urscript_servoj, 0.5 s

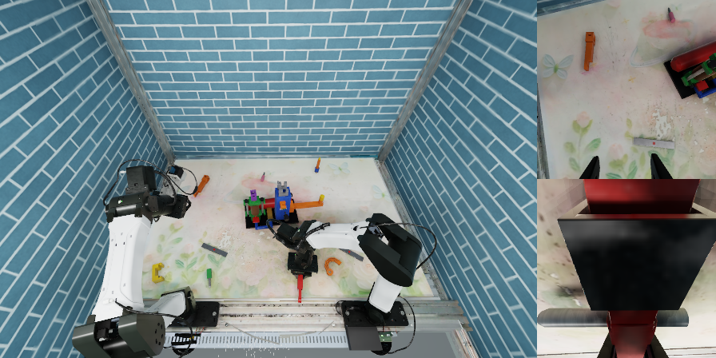R joints 54 101 54 -50 -12 60, 122 -77 14, -24 3 -97, -11 -99 0, 18. L joints 13 64 70 -62 16 22, 279 319 260, 59 -15 -79, -24 -97 0, 40. Camera -123 35 861, 64 0 -77, 0 -100 -1
servoj([0.9450, 1.7632, 0.9502, -0.8640, -0.2083, 1.0452]) # right
rq_move(207) # right
servoj([0.2234, 1.1152, 1.2278, -1.0772, 0.2783, 0.3797]) # left
rq_move(147) # left

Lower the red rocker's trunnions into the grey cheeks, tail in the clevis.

servoj([0.9461, 1.7519, 0.9573, -0.8904, -0.2104, 1.0469]) # right
rq_move(255) # right
servoj([0.2065, 1.1193, 1.2385, -1.0571, 0.3170, 0.3403]) # left
rq_move(144) # left
